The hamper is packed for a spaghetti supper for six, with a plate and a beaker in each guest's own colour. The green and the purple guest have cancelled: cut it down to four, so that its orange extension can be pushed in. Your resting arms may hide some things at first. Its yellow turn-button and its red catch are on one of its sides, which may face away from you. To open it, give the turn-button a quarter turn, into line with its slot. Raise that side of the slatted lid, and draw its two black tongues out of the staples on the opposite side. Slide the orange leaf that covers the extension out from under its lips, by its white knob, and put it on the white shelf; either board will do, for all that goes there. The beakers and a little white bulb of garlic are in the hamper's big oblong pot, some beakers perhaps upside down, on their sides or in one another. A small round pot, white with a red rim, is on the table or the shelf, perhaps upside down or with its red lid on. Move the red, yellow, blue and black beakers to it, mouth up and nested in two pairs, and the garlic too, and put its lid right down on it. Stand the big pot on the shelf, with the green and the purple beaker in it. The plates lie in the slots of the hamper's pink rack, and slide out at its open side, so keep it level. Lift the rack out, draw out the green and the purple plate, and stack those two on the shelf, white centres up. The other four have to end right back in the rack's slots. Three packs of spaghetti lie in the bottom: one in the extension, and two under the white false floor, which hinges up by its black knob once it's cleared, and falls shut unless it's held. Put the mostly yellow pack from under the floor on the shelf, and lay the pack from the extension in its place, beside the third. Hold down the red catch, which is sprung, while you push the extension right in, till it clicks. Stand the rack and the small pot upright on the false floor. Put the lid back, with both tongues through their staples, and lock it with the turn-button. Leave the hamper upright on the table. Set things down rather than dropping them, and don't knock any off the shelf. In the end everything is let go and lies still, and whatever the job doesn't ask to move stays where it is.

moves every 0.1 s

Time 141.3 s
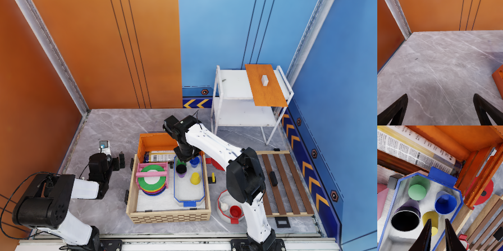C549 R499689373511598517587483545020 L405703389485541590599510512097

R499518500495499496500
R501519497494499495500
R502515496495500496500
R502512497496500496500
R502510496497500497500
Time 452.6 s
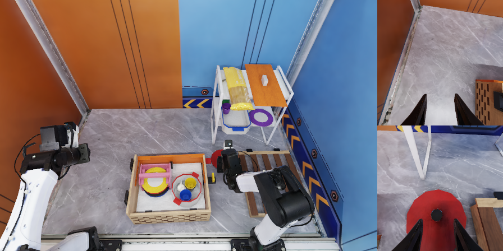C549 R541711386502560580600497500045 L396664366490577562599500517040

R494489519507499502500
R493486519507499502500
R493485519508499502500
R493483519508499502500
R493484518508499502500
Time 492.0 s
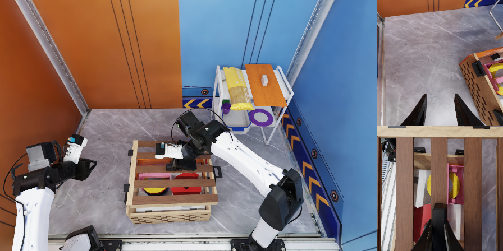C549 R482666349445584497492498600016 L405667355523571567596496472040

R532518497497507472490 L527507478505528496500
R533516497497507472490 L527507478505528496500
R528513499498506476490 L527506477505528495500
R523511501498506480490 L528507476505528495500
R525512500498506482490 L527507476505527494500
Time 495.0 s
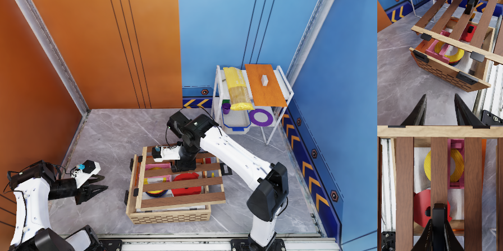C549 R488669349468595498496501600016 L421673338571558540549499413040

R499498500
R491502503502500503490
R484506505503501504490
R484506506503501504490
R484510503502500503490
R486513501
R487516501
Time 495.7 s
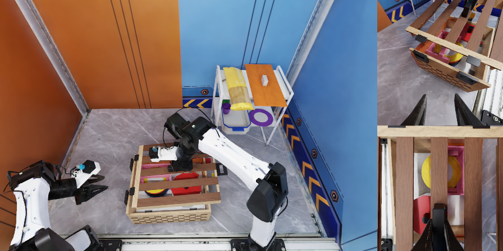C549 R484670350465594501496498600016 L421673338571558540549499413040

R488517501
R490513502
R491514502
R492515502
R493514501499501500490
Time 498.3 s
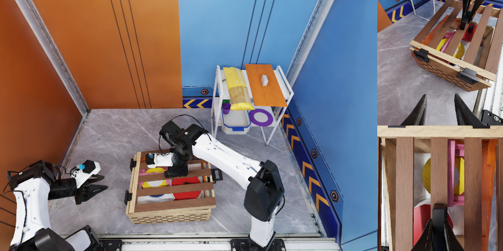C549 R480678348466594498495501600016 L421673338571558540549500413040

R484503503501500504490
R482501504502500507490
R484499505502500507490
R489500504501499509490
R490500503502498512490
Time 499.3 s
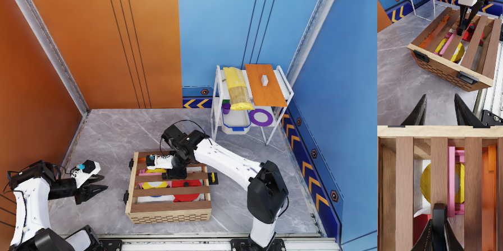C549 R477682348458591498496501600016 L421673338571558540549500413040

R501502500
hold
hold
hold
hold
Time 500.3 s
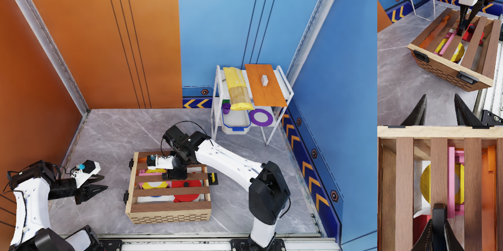C549 R477682348456590498496500600016 L421673338571558540549500413040

R500500499500499500525
R501500499500499500525
R501500499500500500521
R501498501
R501498502
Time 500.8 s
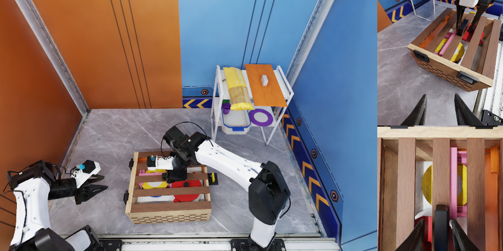C549 R477683347455589497496502600040 L421673338571558540549500413040

R502498502
R502498502
R502498502
R502498502
R502498501
R501498501
R501498501
R501498501
R501497501
R500497500
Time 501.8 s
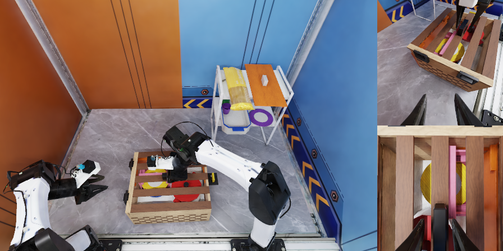C549 R478683348456590498496501600040 L421673338571558540549500413040

R500498500
R499498500
R499498501
R499498501
hold
hold
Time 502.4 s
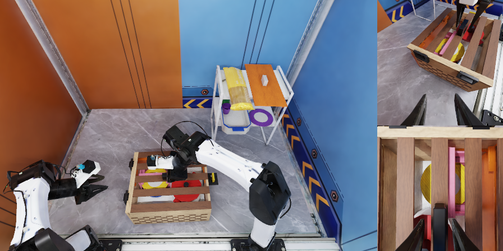C549 R477682348456590498496500600040 L421673338571558540549500413040

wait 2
R500491500502499502500
R500481500504499504500
R499469500506499507500
R499462500508500508500
R506469498502506505481
R515481497496513500481
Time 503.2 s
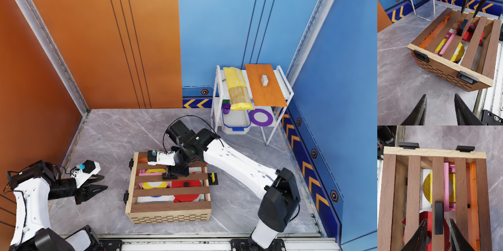C549 R478670347449586505498493600027 L421673338571558540549500413040

R519495498491517497490
R521504499489519495500
R520506501489519495500
R519507501489519495500
R519507501489519495500
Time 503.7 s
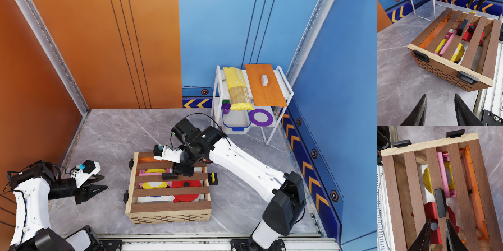C549 R484669347453588506515502599022 L421673338571558540549500413040

R519507501489519495500
R519507500490519495500
R520506500490519495500
R520506500490519495500
R520508501490519495500
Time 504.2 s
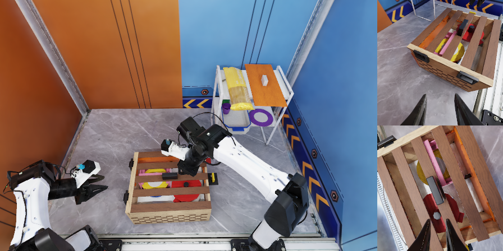C549 R491669347459591506537511592022 L421673338571558540549500413040

R519508500489519495500
R519508500489518495500
R520508499489518494500
R519508500490518495500
R519507500490518495500
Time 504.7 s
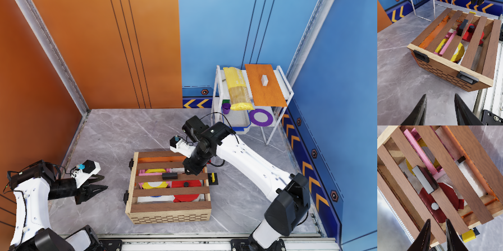C549 R497671347464593503556519581022 L421673338571558540549500413040

R518506500490518495500
R519506499490518495500
R519506499490518495500
R518506500490518495500
R518506500490518495500
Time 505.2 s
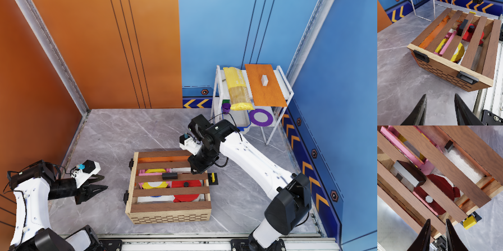C549 R503672348469595500572523566022 L421673338571558540549500413040

R518507500490518495500
R518507500490518495500
R518508500490518495500
R518508500490518495500
R517509500490518494500
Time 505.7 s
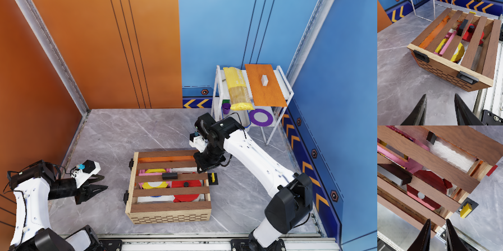C549 R510672348472596497584526548022 L421673338571558540549500413040

R517510500489518494500
R517511499489518494500
R518512500488518494500
R517513501488517494500
R517514501488517495500
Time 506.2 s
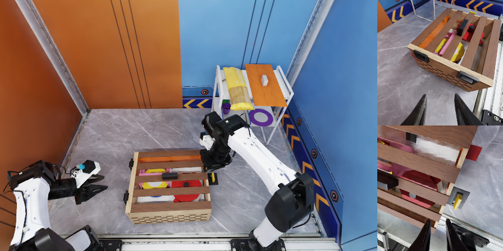C549 R516673349475597495593526527022 L421673338571558540549500413040

R511513500490512495500
R510513500491511496500
R508514499491510496500
R508514500491509496500
R509515500491509496500
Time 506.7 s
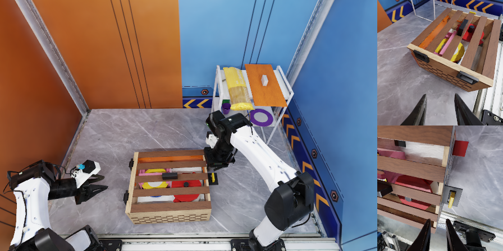C549 R518673350476597494595525516022 L421673338571558540549500413040

R509515500490509496500
R509515499491508496500
R509515499491507496500
R507513498492505497500
R505513497492503497500
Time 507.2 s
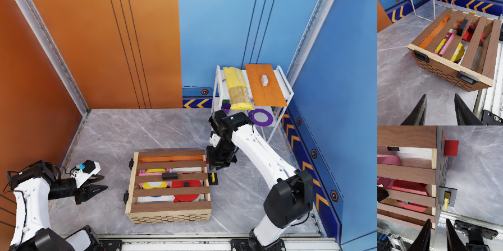C549 R521674351476597493597524508022 L421673338571558540549500413040

R503513496493502497500
R502512496493502497500
R502512496494502498500
R502512496494502498500
R502511497494501498500
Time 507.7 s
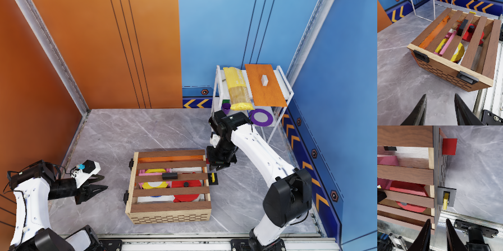C549 R521675351477597491597524507022 L421673338571558540549500413040

R502509496495501498500
R502506497497501499500
R501502497
hold
R500498500
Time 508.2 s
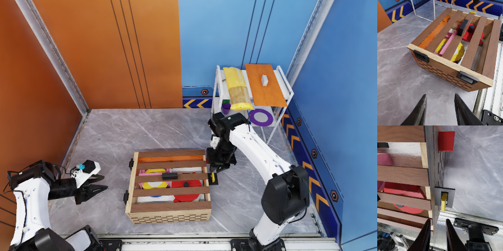C549 R522678350479597487597522504022 L421673338571558540549500413040

R500498500
R500498500
R500498499
R500498499
R500498500
R500498499
R500498499
R499498499
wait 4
R498507504502500501500
R497513509504500502500
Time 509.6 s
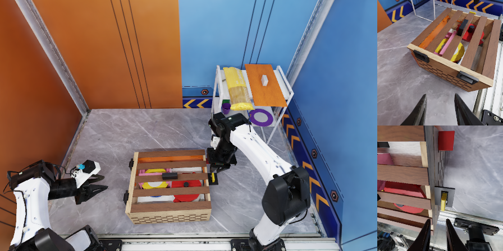C549 R522679350478597487597522504022 L421673338571558540549500413040

R497517509504500502500
R497517509504500502500
R496515508504500502500
R496513507504501501500
R496511506503501501500
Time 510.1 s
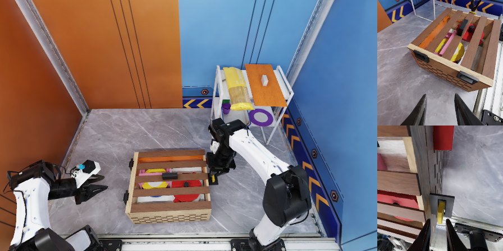C549 R522685350478597487597523504022 L421673338571558540549500413040

R496509505503500501500
R497506506
R497506504
R497506503502500501500
R498507500501500500500
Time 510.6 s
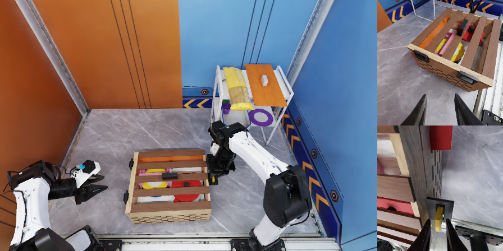C549 R522688350478597488597523504022 L421673338571558540549500413040

R498506499500500500500
R498505500
R497503501
R497501503
R496500503
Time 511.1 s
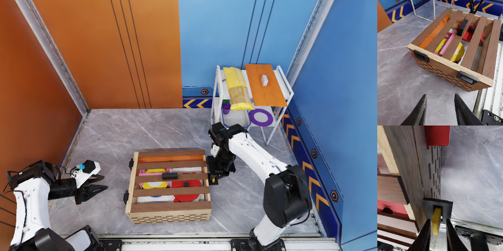C549 R522689349479597486597522503022 L421673338571558540549500413040

R496500503
R496500503
R497500503
R498500502
hold
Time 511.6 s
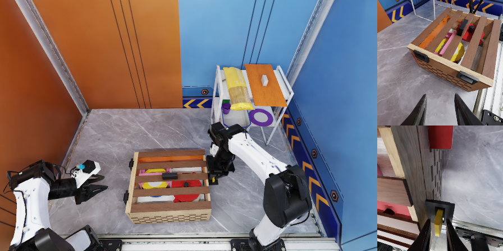C549 R522690349478597487597523504022 L421673338571558540549500413040

hold
hold
hold
R500500500500500499495
R500500500500500499495
R500500500500500499492
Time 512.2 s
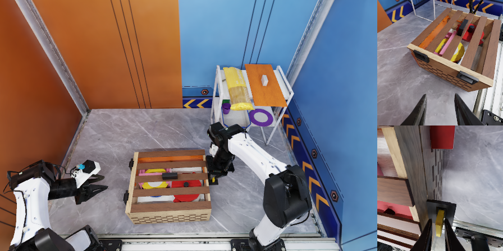C549 R521690349478597487597523504016 L421673338571558540549500413040

R501500500500500499492
R501500501500500499494
R500500501500500500495
R500500501500500500495
R500499501500500500495
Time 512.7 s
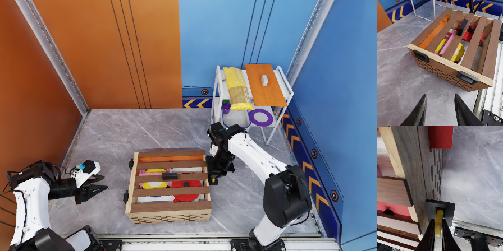C549 R522690349479597488598522504011 L421673338571558540549500413040

R500499501500500500506
hold
hold
hold
R500500501495518498500
R500499501491536496500
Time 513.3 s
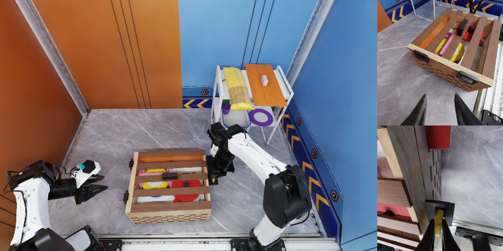C549 R522690349479597488598521497011 L421673338571558540549500413040

R500500500488552494500
R500500500486560492500
R500500500485564492500
R500500500484565492500
R500500500484566491500
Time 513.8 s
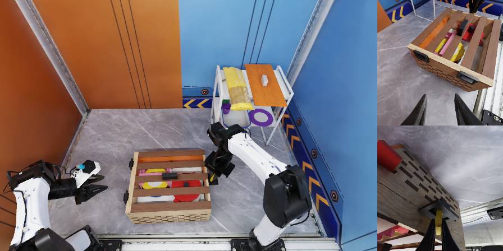C549 R521689349479597488573508433009 L421673338571558540549500413040

R500500500484567491500
R500500500483567491500
R500501500483567491506
R500501500487549493500
R500501500491532495500
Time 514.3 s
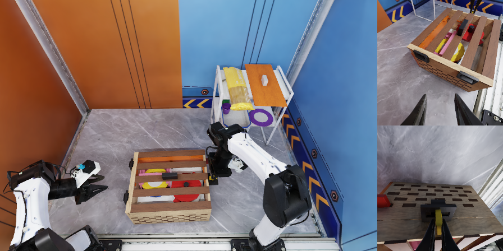C549 R521689349479597488513490401009 L421673338571558540549500413040

R500501500495518497500
R500501500496510498500
R500501500497506499500
R500501500498505499500
R500501500498503499500
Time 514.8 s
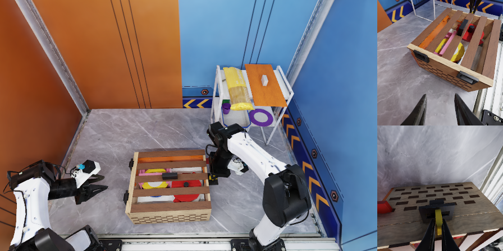C549 R521689349479597487503488401009 L421673338571558540549500413040

R500501500498503499500
R500501500499503499500
hold
hold
hold
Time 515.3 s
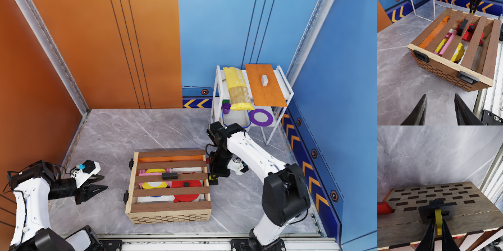C549 R521689349480597487502487401010 L421673338571558540549500413040

R500501500500502500521
R500501500500501500521
R500501500501498500513
R501501500501495501500
R501501499501494501500
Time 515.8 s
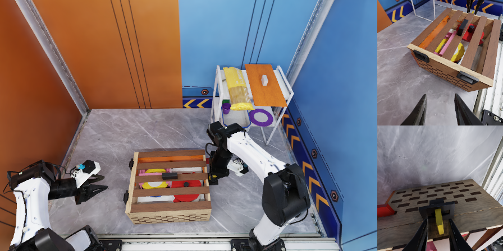C549 R521689350479597487495486401029 L421673338571558540549500413040

R501501499501494500500
R501501499500495500500
R501501499500497500500
R501501499
R501501499
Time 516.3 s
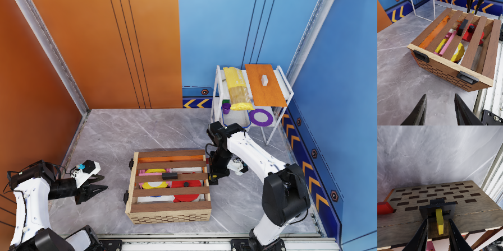C549 R521689350479597487500487401029 L421673338571558540549500413040

R501501499
R501501499
R501501499
R501501499
R501500499
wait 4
R502491500503501501500 L495496500502497502500
R504481501507501503500 L489493500504494503500
R510468500510504504500 L481487502507489506500
R516457499513506505500 L477482502509487508500
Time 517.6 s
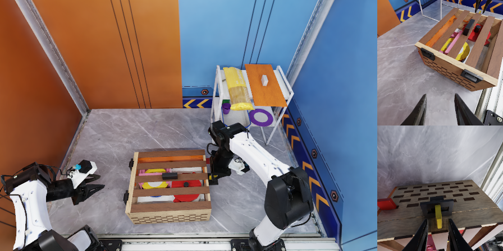C549 R522686349477597491499491400029 L417671338565558548556505418040

R517460498511506504500 L480484502508489507500
R524466500507510502500 L479484502507488508500
R531471503503513501500 L477485502507487508500
R528477504502512500500 L480486502506489507500
R528476505503512500500 L483489502505491506500
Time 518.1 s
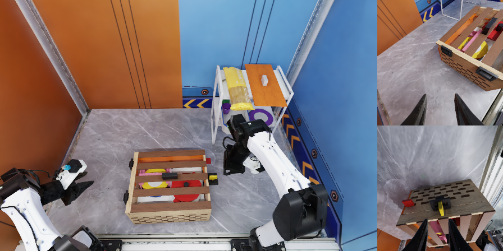C549 R533676350475597498484494402029 L409665339550558564568519429040

R528474505504512501500 L485490502504492505500
R530473506505513501500 L488493502503494504500
R530473506506513500500 L492495501502496502500
R525475504505510500500 L496497501
R523476504505509500500 L497497501
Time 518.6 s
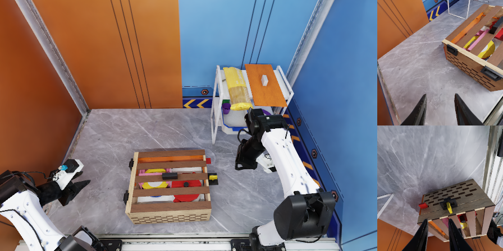C549 R544670352475597504467495406029 L407664339545558568572522434040

R521478506505508500500 L498497501
R519481507505507500500 L498497501
R517483507505506499500 L498497501
R515485508505505499500 L498498501
R510489506504503499500 L499499501
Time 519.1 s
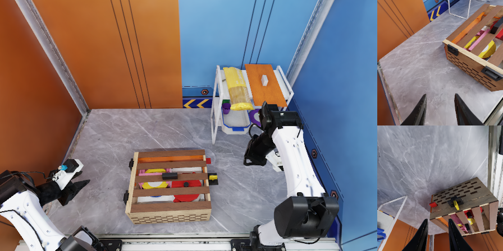C549 R551665353476597509457497410029 L406663339545558568572523434040

R510490507504503499500
R510491507504503499500
R509490507505502499500
R509490507505502499500
R508490507504502499500
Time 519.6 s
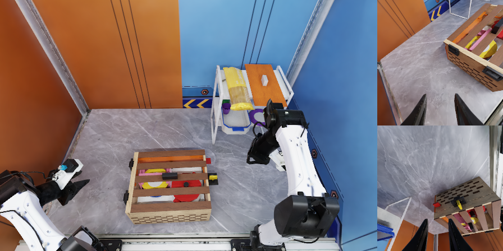C549 R554663354476597510453498412029 L406663339544558569572523435040

R507491507504502499500
R507491507504501499500
R508491506504502499500
R507491506504501499500
R505492505504500499500
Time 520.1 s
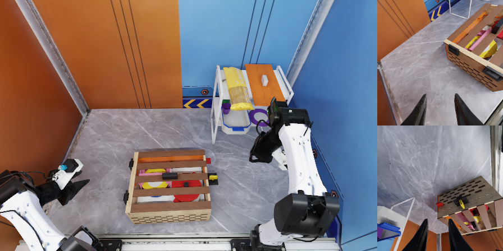C549 R556662355476597511450498413029 L406663339544558569572523435040

R502494505504499499500
R502494505504499499500
R502494505504499499500
R502494505504499499500
R502495504504500499500
R502496503503500499500
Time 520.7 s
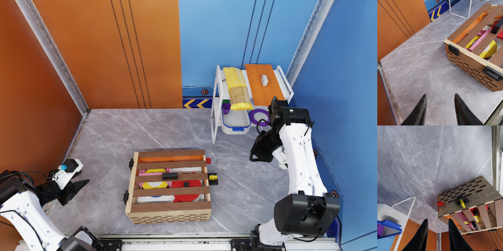C549 R557661355477596513451499413029 L406663339544558569572523435040

R502497503
R501498502
R501498502
hold
hold
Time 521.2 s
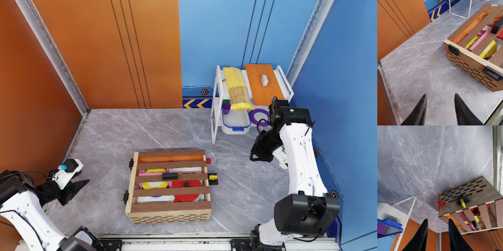C549 R557661356477596513451500413029 L406663339544558569572523435040

hold
hold
hold
hold
hold
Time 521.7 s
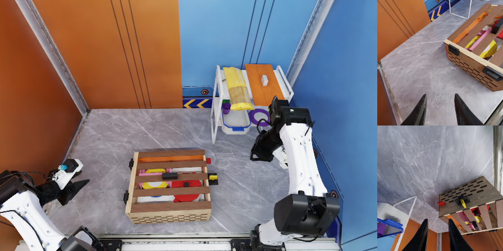C549 R557661356477596514451501413029 L406663339544558569572523435040

hold
hold
hold
hold
hold
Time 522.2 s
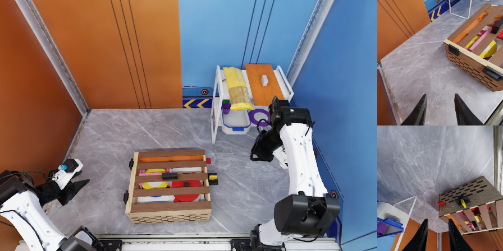C549 R557661356477596514451501413029 L406663339544558569572523435040

done
